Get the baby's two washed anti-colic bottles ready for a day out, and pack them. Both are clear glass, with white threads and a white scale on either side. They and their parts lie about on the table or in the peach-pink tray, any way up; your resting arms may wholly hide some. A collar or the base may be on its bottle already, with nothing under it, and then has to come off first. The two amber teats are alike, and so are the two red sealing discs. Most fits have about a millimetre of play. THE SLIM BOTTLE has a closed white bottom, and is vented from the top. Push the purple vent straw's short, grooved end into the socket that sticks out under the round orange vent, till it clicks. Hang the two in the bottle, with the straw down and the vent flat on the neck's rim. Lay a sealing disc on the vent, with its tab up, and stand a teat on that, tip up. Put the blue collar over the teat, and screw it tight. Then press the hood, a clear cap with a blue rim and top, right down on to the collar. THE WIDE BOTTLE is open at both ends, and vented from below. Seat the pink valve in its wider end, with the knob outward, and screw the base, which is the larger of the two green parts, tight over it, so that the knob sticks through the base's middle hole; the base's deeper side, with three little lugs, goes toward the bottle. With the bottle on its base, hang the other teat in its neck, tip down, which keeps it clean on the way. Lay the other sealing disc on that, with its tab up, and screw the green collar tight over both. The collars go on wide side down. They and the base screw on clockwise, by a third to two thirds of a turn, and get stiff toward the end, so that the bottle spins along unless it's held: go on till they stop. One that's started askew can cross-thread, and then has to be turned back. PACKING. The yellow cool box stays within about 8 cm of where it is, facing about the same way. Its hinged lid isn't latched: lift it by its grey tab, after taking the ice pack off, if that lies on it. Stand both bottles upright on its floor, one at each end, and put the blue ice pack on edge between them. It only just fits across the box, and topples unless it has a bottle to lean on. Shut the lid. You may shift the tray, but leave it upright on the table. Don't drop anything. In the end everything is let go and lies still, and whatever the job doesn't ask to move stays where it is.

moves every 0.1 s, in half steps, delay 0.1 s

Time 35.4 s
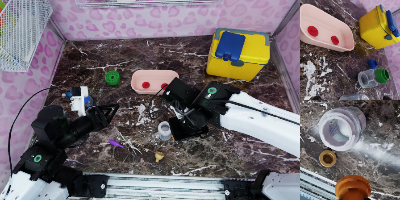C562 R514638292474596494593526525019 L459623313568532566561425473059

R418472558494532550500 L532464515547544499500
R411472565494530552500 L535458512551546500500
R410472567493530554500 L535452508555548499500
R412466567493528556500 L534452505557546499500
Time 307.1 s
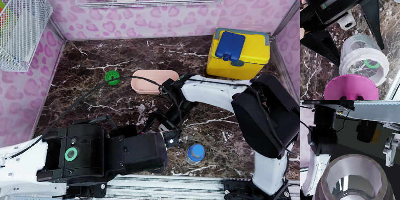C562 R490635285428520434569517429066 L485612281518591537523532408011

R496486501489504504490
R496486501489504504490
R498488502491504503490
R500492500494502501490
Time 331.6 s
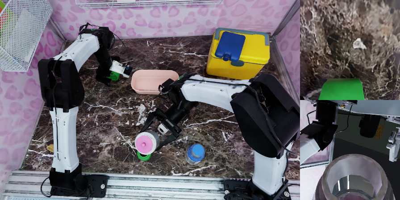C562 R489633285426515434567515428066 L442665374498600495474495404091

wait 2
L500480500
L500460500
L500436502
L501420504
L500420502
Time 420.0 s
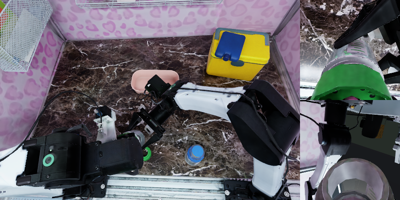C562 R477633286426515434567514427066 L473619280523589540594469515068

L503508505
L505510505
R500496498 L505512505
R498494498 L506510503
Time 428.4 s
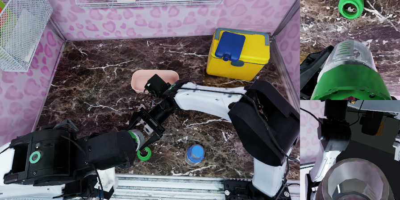C562 R477632286426513434567515428066 L473617280520589541403513521068

R502512502 L498496500
R502510502
R502508502
R502506500 L504498503
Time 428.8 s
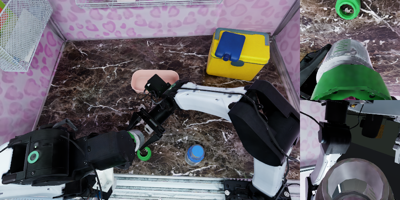C562 R477632286426515435567515428066 L472617280519589541403511520068

R502506500 L504498501
R502504500 L504498501
R500504498 L504498501
R500504498 L504498501
R500504500
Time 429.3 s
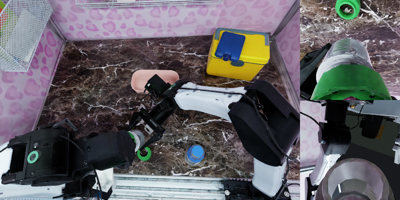C562 R477633286426515435567516428066 L472617280519589541403511520068

hold
hold
hold
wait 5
L502498498497488493490
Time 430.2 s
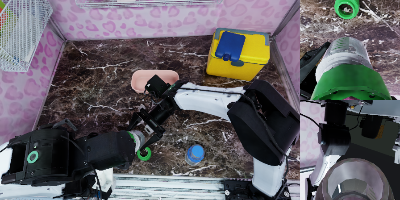C562 R477633286426516434567515428066 L471617280518589541403511520068

L502496498494476489490
L500494498490464484490
L501494496489456480490
L501494494487452478490
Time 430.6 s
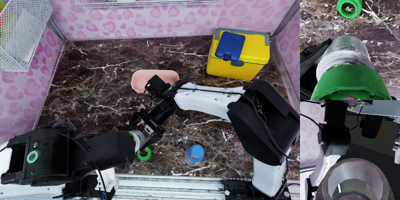C562 R477633286426516434567515428066 L471616280518589541402515509068

L501494494486448475490
L501492496486446475490
L501492496484446475490
L503492494484446475490
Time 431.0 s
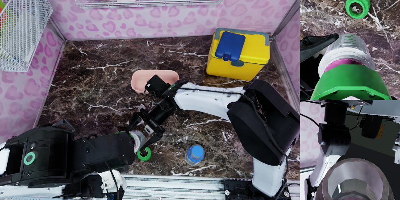C562 R477633286426516434567515428066 L471615280517590540404525485068

L503492494484446473490
L503494494484446473490
L501494494484444473490
L503492494484444473490
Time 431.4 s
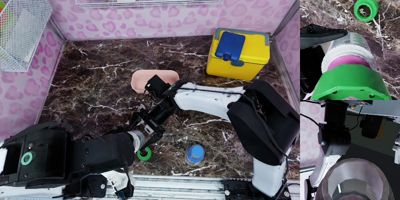C562 R477633286426516434567515428066 L471614280517590539415533460068

L503490494486444473490
L503492494486444473490
L503492494486444473490
L503492496486444473490
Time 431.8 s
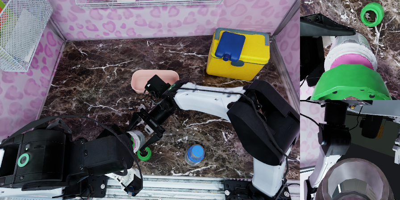C562 R477633286426516434567515428066 L471613279517591538432539438068

L503492496486444473490
L503492496486444473490
L503492496486444473490
L503490496486444473490
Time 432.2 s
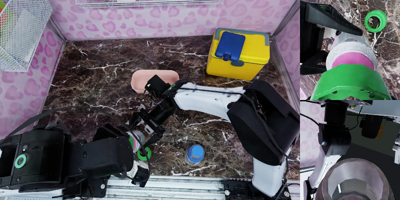C562 R477633286426516434567515428066 L471612278518591537454541421068

L503490496486444473490
L503492496486444473490
L503492496486444473490
L503492496486444473490
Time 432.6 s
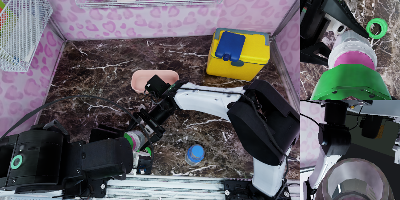C562 R477633286426516434567515428066 L471610278518591536481540410068

L503490496488444474490
L503490496488444474490
L502492498488444474490
L502494500491458480490
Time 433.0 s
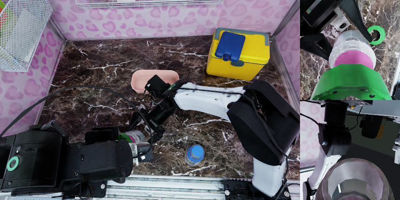C562 R477633286426516434567515428066 L471609277519591536509535407068

L502496502494474487490
L504496503497486491490
L504498501499492494490
L504498501501494494490
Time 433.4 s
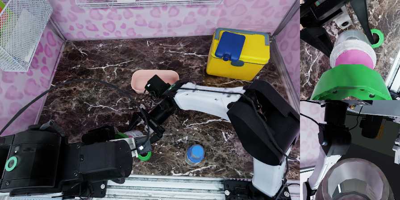C562 R477633286426516434567515428066 L471609277519591536522531408068

L504498501501496496490
L504498503
L504498503
L504498503
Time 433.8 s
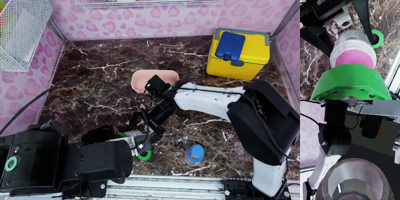C562 R477633286426515434567515428066 L471609277519591536524531408068

L504498501
L504498501
L504498501
hold
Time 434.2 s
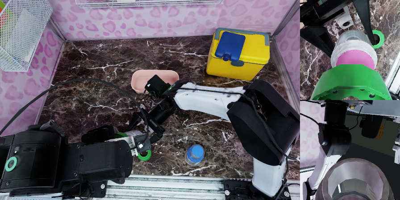C562 R477633286426515434567515428066 L471608277519591536525531408068

hold
hold
L500498498497486493490
L500496498492472487490
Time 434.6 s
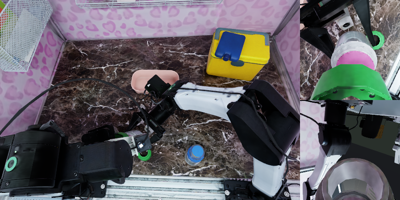C562 R477633286426515434567515428066 L471608277520591537526531408068

L499494496489460482490
L497494495487452480490
L495496495487448480490
L493498495487448480490
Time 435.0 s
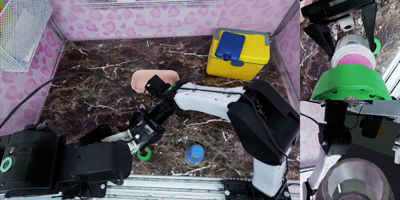C562 R477633286426515434567515428066 L472607277523590537544524413068

L490498496487446482490
L488496498487446482490
L486496498487446482490
L486498498486446484490
